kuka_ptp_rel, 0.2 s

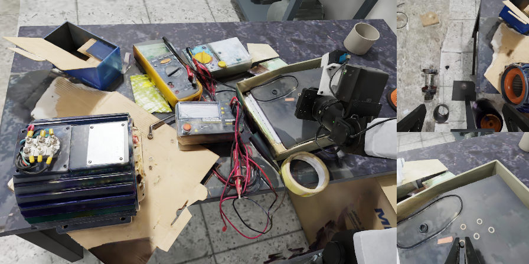R joints -18 85 27 22 -1 3, 359 -414 67, 78 -23 -58, -33 -94 -5, 8. L joints 12 77 97 -83 6 11, 278 342 303, 47 -1 -89, -1 -100 0, 95. Camera 37 7 555, 47 -24 -85, -26 -96 13

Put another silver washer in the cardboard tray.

R: PTP_REL {A1 -0.26, A2 2.67, A3 1.03, A4 -0.03, A5 -0.15, A6 -0.02}
R: GRIP(5.4)
